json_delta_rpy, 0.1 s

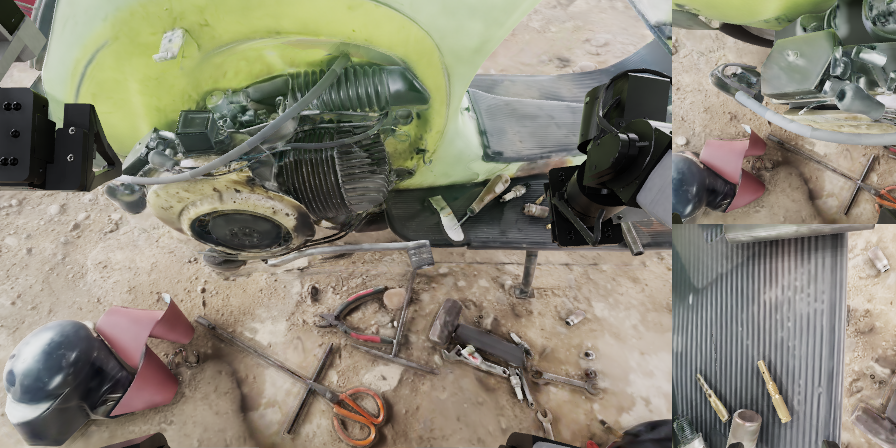R 323 -337 324, 30 -39 -87, -95 -1 -32, 37. L 268 257 506, 45 0 -89, 1 -100 0, 92. Camera 55 0 755, 52 0 -86, 0 -100 0

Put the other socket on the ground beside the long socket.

{"right": {"position": {"x": 6.2, "y": 4.7, "z": 1.5}, "rotation": {"roll": 0.4, "pitch": 0.0, "yaw": -1.2}}}
